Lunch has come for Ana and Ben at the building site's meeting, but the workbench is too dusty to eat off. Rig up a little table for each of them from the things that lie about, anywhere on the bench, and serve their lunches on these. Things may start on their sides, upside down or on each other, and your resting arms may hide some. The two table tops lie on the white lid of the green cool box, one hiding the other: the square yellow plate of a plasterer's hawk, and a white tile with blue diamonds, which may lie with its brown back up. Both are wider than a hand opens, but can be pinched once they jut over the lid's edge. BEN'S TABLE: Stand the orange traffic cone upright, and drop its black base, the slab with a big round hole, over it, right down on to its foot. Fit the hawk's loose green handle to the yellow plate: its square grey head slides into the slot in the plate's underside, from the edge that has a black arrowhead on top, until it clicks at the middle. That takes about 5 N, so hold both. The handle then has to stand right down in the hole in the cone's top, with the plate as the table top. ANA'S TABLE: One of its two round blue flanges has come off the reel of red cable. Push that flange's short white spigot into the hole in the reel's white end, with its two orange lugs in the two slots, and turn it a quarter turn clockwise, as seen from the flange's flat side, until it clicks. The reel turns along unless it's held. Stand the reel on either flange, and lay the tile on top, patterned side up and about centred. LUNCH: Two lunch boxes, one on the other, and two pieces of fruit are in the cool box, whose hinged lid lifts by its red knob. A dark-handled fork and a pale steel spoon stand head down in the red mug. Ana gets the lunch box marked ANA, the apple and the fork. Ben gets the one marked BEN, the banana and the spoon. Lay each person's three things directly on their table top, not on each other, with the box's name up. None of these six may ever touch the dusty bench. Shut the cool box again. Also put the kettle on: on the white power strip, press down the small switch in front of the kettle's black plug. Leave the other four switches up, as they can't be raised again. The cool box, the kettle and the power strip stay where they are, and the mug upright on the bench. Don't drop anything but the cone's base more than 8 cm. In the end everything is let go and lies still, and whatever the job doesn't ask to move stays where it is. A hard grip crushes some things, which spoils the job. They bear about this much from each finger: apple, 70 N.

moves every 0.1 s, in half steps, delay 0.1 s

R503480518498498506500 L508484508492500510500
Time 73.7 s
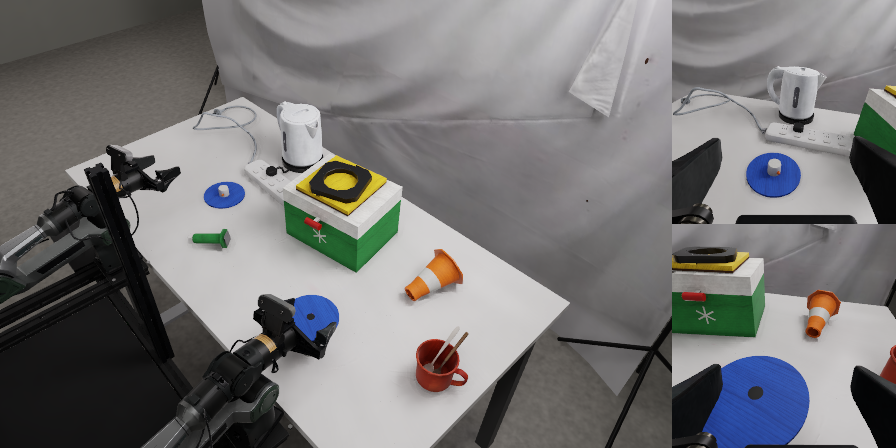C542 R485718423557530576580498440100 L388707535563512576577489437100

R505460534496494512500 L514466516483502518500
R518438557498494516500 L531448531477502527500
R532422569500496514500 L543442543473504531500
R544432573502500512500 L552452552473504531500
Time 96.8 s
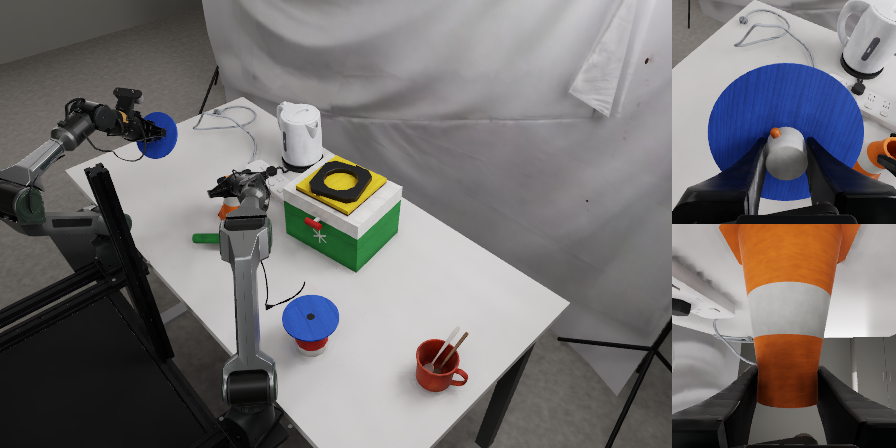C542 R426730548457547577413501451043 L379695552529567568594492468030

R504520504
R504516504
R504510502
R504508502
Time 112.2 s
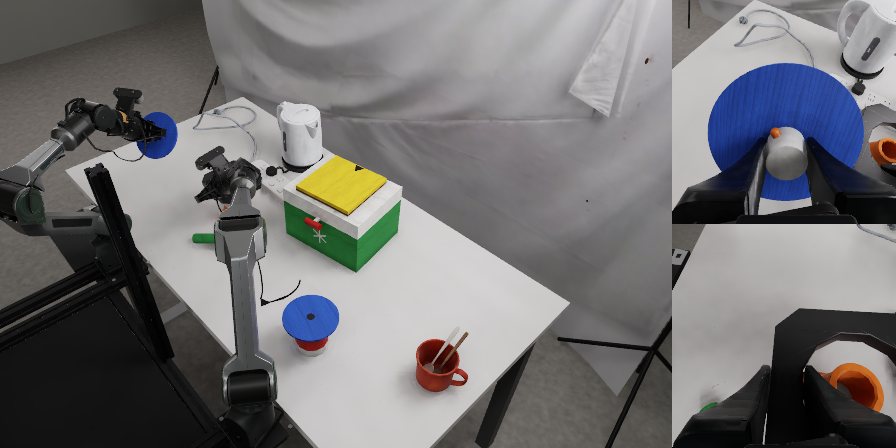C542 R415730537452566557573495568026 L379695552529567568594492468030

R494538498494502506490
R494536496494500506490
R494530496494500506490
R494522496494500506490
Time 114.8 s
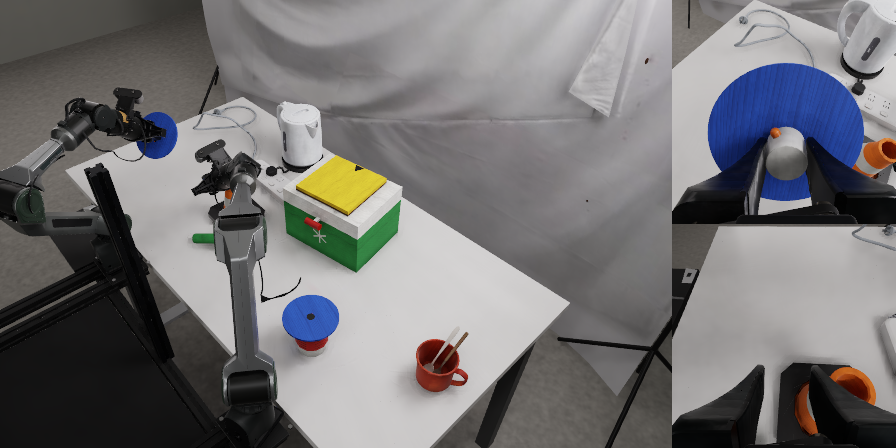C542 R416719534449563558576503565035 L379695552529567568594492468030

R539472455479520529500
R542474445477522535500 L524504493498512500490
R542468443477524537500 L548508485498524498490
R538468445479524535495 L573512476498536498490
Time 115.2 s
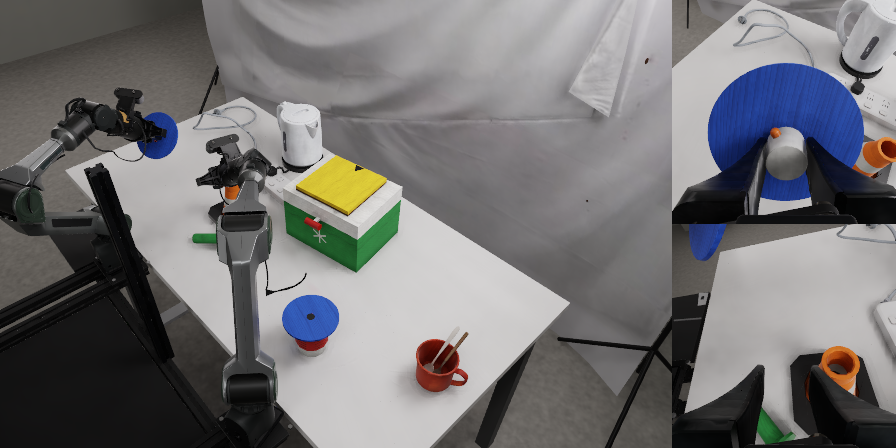C542 R422712527445560558581521554035 L381696551532568566593492464030

R536472445479522533495 L585514471498542498490
R525484457483516526500 L569510476498534498490
R525486457485516526500 L567510470498534498490
R523488453485518528500 L571510462498536496490
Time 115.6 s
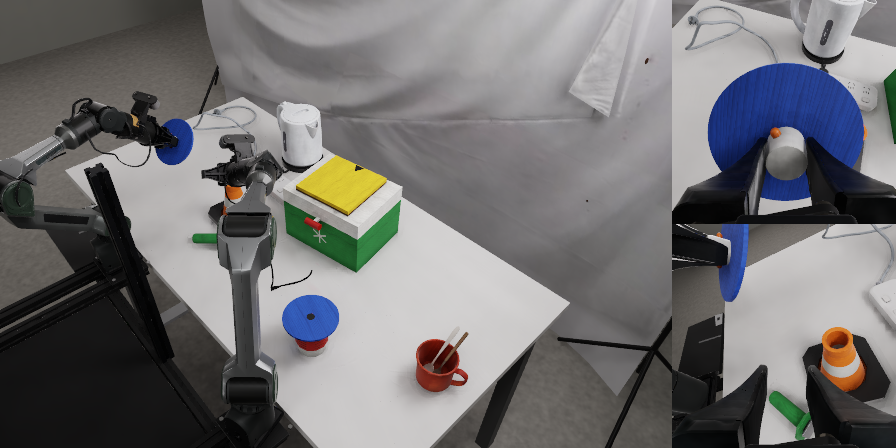C542 R426705520443556560582537543030 L393698547545569557584491446030

R521490459485516526500 L563510466498532496490
R523488459485516526500 L563510460496534496490
R525488455485518528500 L567510454496536498490
R523492457487516526500 L559508456498532498490
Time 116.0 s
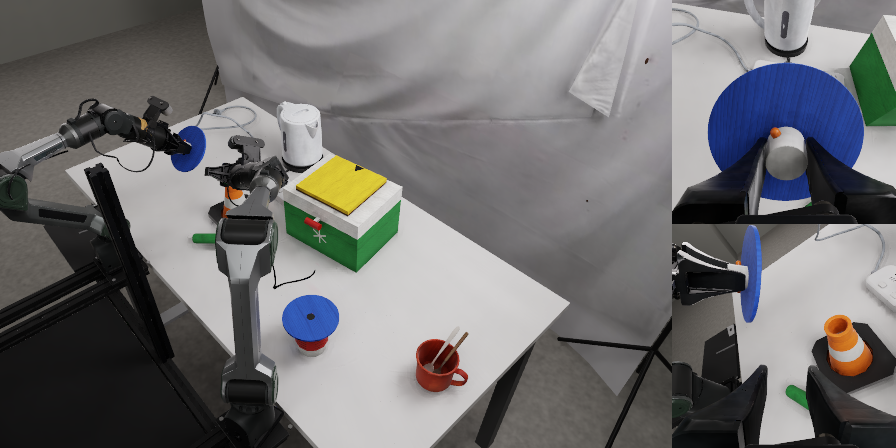C542 R430701513442552563580550532030 L403700541556569546571489431030

R523492457487518526500 L560510450498534498490
R523492455487518528500 L560512444498536496490
R519494459487516526500 L554510448498532496490
R517498465489514522500 L550510445496530498490
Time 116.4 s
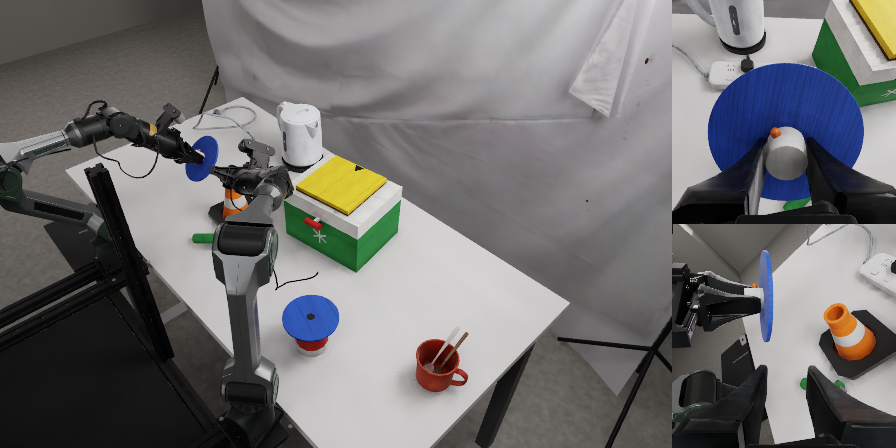C542 R434697507442547566575562522030 L412702533564569534557488418030

R513502470489512518500 L544508445496528498490
R511504474492510516500 L540508449498528498490
R509504478492508514500 L533506455498524498490
R506508486494504510500 L521504471498516498490
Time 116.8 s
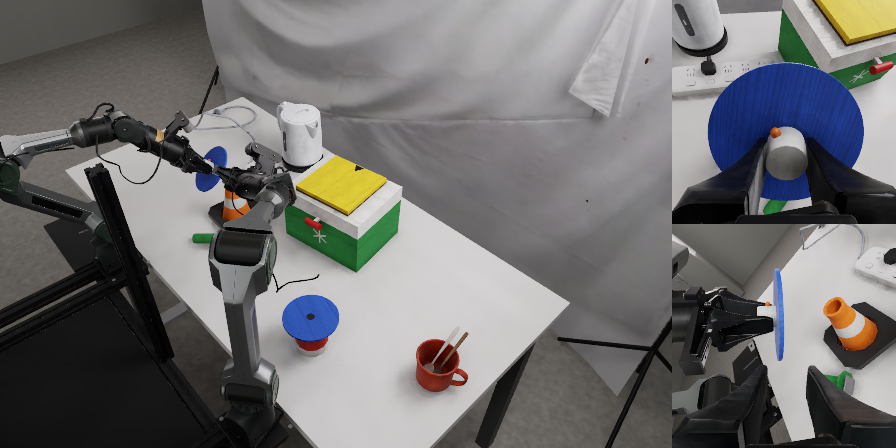C542 R435696503442544569571568516030 L418703525568570523544487411030

R504510492494502506500 L517504474498512498490
R502512494496500504500 L515504476498510498490
R500512494 L515502476498510498490
R500512494 L513502478498510498490
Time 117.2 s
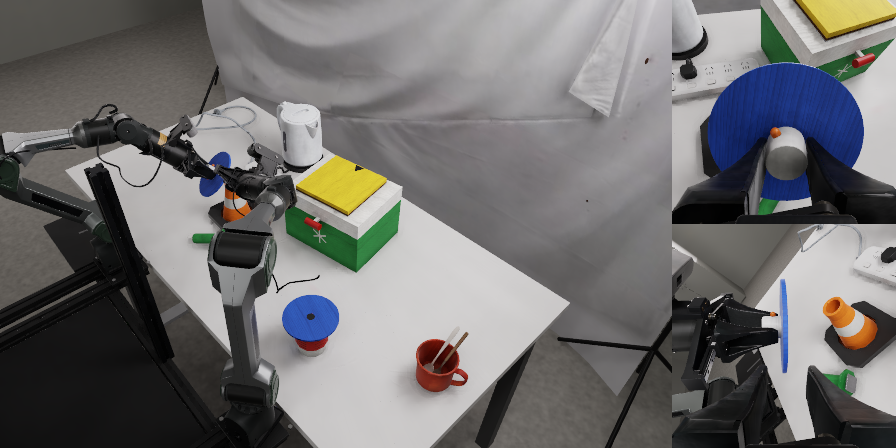C542 R436695503443544569570569515030 L420704522569570518538486409030

R500512494 L513502478498510498490
R500510496 L513502478498510498490
R500506498 L513502478498510498490
R500504500 L511502482500508498490
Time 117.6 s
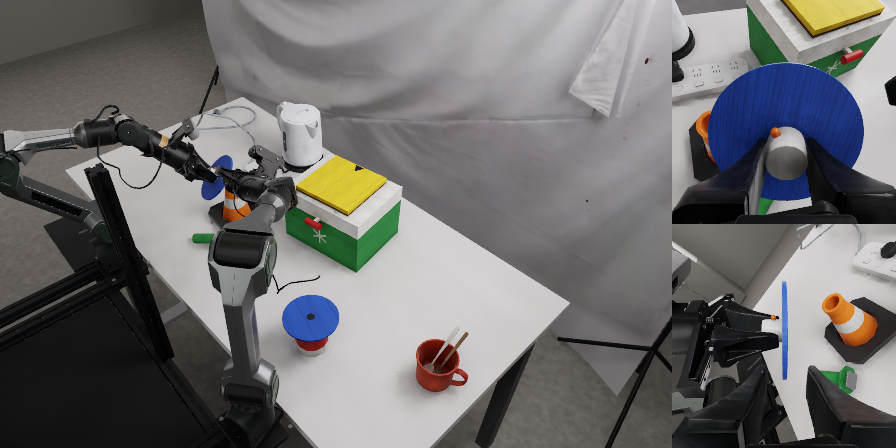C542 R436696502442544568570570514030 L422704519570570515534485407030

L506502488
L504500492
L502500496
L502500496
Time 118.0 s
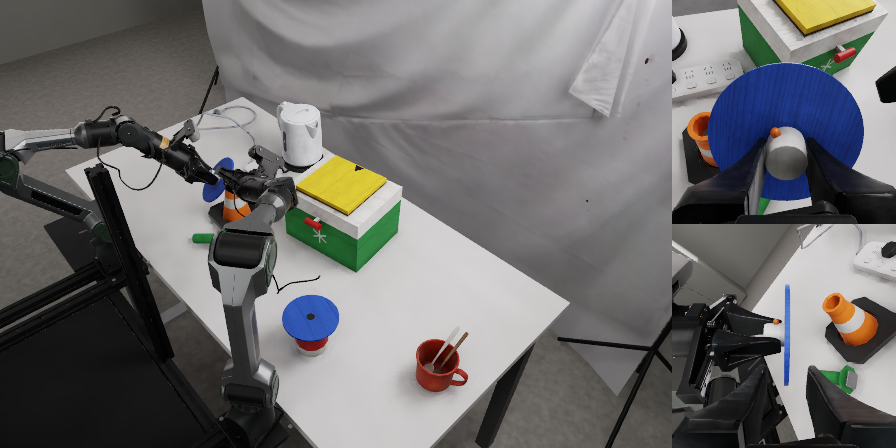C542 R436696502442544568570570514030 L423705518571569513532485406030

hold
hold
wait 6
R490508514
R481512523
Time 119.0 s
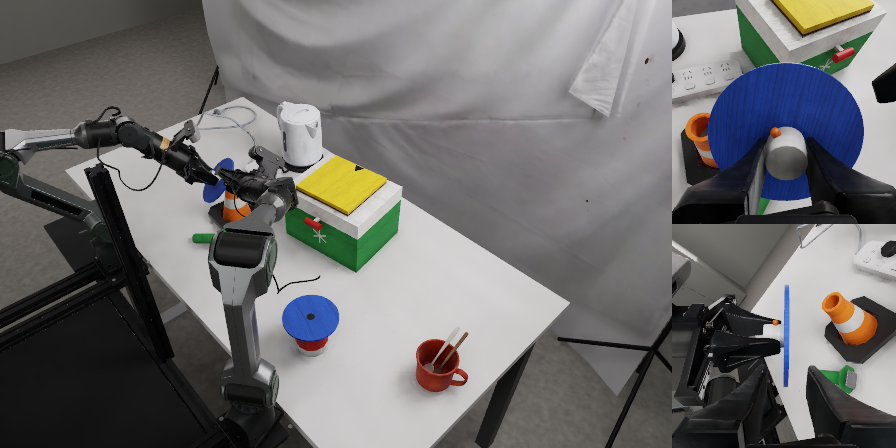C542 R436697502442544568570570514030 L423705517571569513531485406030

R477514529
R481502525
R485496526
R487494524
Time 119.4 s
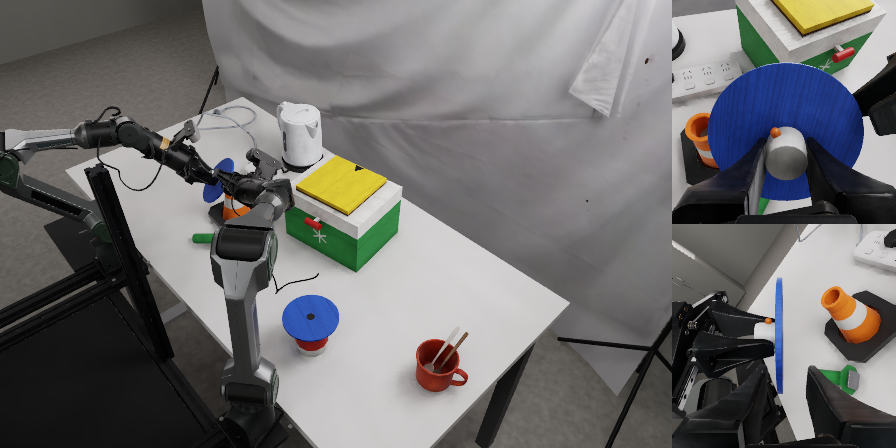C542 R433701505441545567569571513030 L423705517571569513531485406030

R487496524
R487496522
R489494522
R489494522
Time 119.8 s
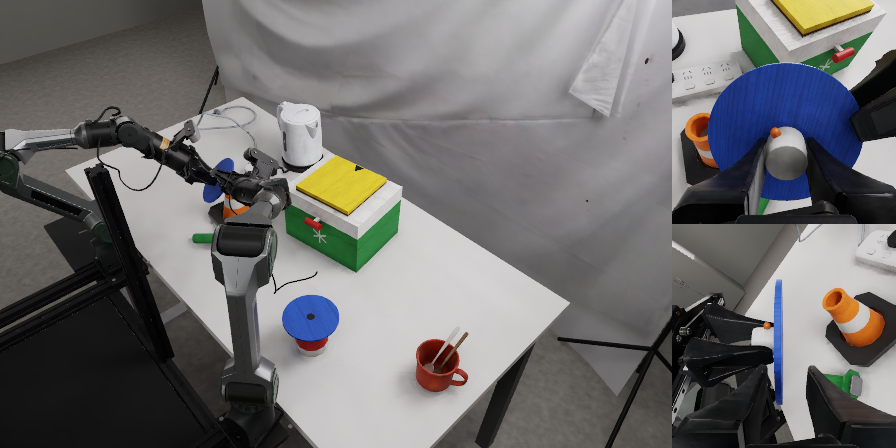C542 R431702508441545567569571513030 L423705517571569513531485406030

R489494520
R492492516
R494488512
R496486508
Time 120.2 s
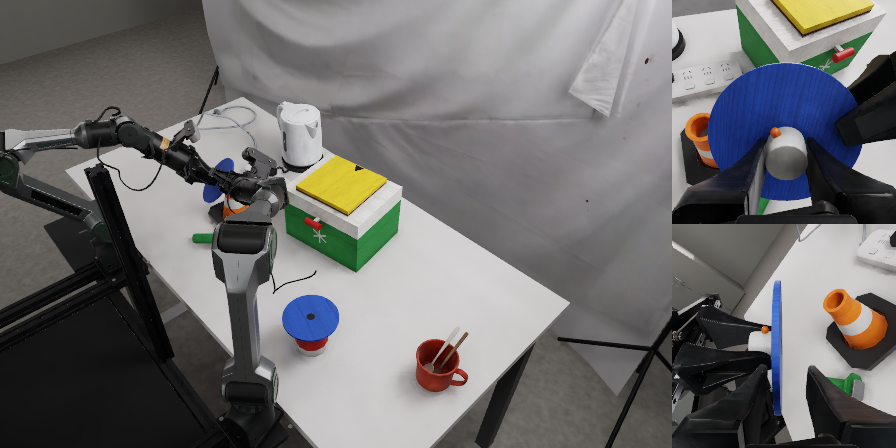C542 R430703509441545567569571512030 L423705517571569513531485406030

R498486508
R498488508
R498488508
R498490506504500498470
R498494502502500498470
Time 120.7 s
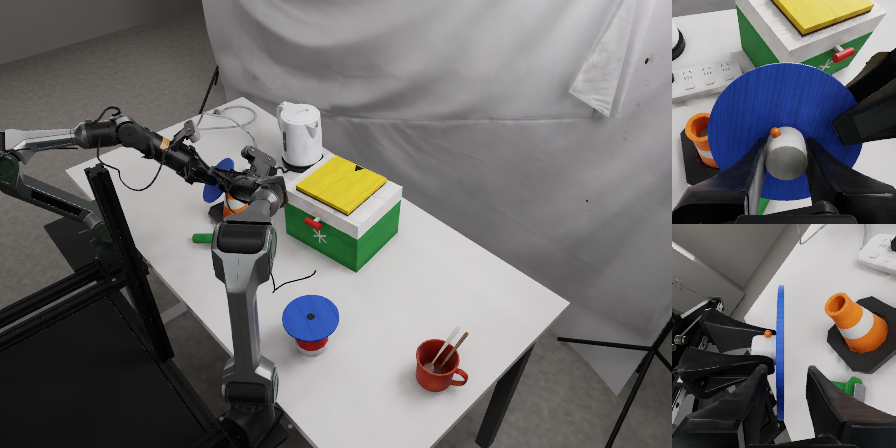C542 R430702510442545568570570513016 L423705517571569513531485406030

R500496500502500498484
R502500500
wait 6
L502496500
L502496500
L500496500500500500518
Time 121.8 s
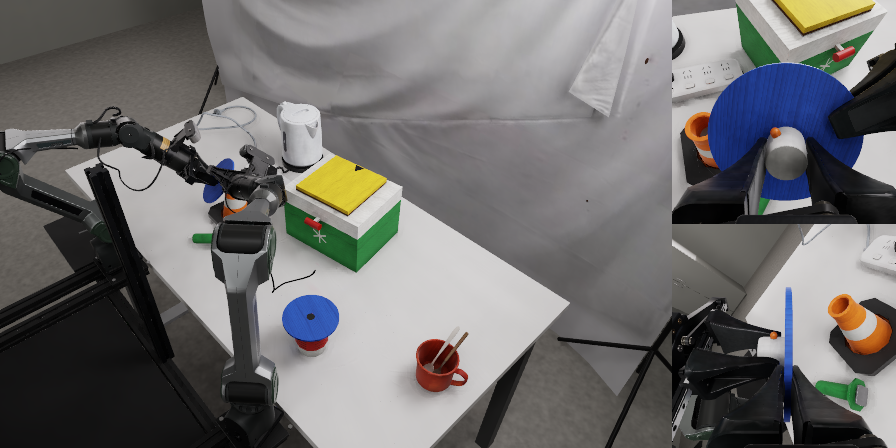C542 R429701510441544568570570514005 L423705517571569513532485406030

L500494500500500500518
L500494500500500500512
L500496500
hold
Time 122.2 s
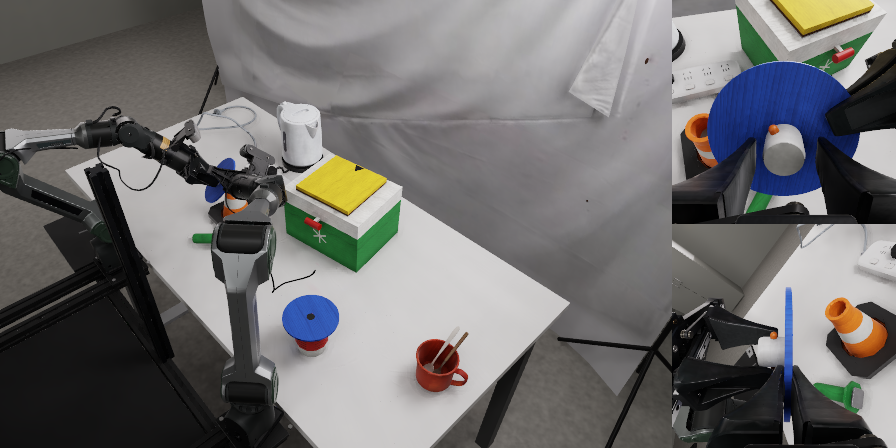C542 R430702511443545569571569515005 L423704517571569513531485406046

hold
L482484495
L464468493
L454462491
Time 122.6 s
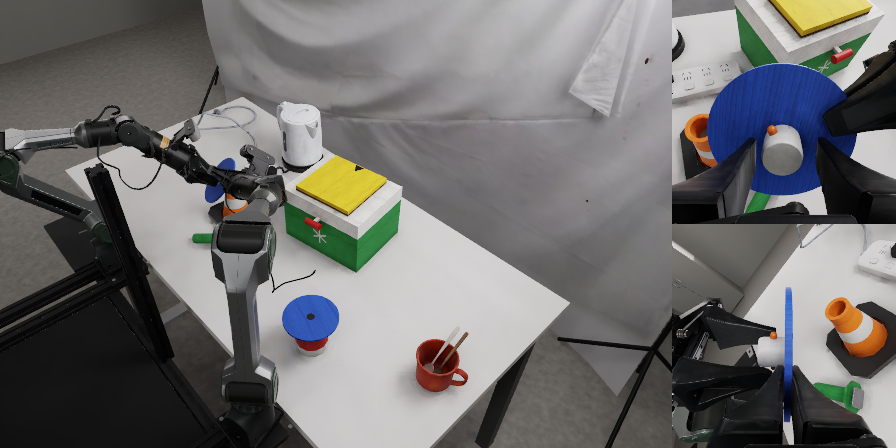C542 R430702511443545569571569514005 L422703517571569512531485406046

L450458492
R516476502502504502496 L466474493
R536452505506508504496 L480488495
R540448507508508502496 L492498498
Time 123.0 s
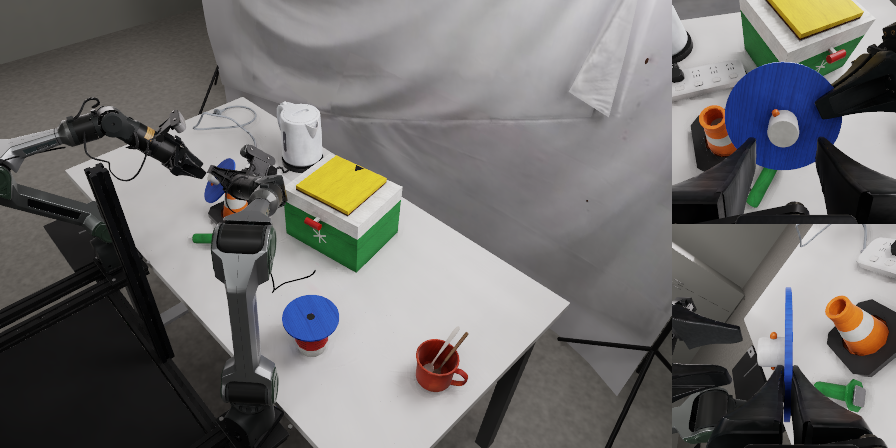C542 R431701510443544569570571512005 L416697516571569513532485406046

R550432510512510500496 L496500500
R554424508514510500496 L496500502
R560418506514512500496 L496500502
R548434505512510500496
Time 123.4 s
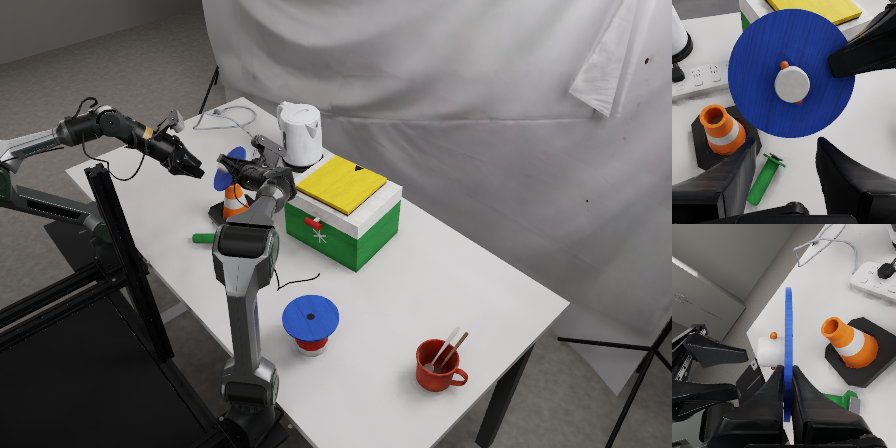C542 R439691511446540574569571512005 L415697516571569513532485406046

R548434501510510500496 L514512506502500500540
R550430496510510500496 L532526511504500502540
R558422492512512498496 L545536519506500502538
R546434493512510498496 L537536517506500502518
